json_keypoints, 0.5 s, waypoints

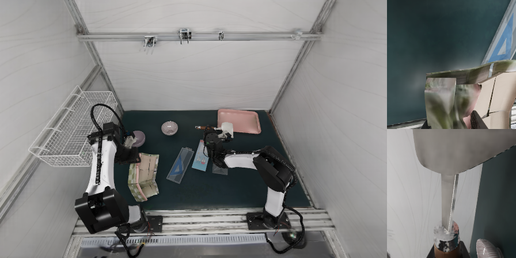R 444 -37 181, 99 5 -14, -14 0 -99, 18. L 237 332 191, 16 -21 -96, -3 -98 21, 34. Camera -136 63 877, 64 -2 -77, -2 -100 0
{"right": {"points": [325.0, -43.3, 198.4, 446.3, -36.9, 200.3, 441.0, -36.8, 162.7]}, "left": {"points": [217.5, 357.5, 306.4, 236.0, 305.3, 196.5, 237.5, 358.4, 185.0]}}

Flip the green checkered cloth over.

{"right": {"points": [324.9, -43.5, 198.1, 445.6, -37.2, 195.4, 441.5, -37.1, 167.0]}, "left": {"points": [283.8, 359.4, 276.8, 295.0, 316.7, 162.7, 297.4, 364.0, 155.3]}}
